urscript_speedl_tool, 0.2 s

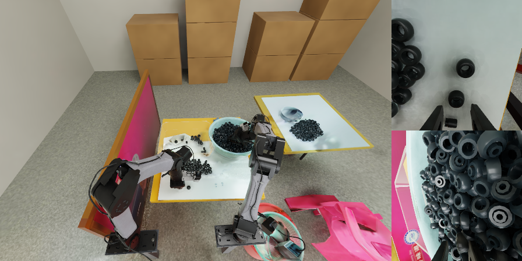R 205 743 612, -64 67 37, 63 74 -26, 23. L -84 798 356, 9 100 -1, 6 -2 -100, 33. Camera 831, 0 74 68, 100 0 0

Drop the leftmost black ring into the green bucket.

speedl(in_tool([-0.007, 0.004, -0.073, -0.05, -0.02, -0.04]), a=5) # right
rq_move(189) # right
speedl(in_tool([-0.006, 0.001, 0.036, 0.00, 0.00, 0.00]), a=5) # left
rq_move(161) # left
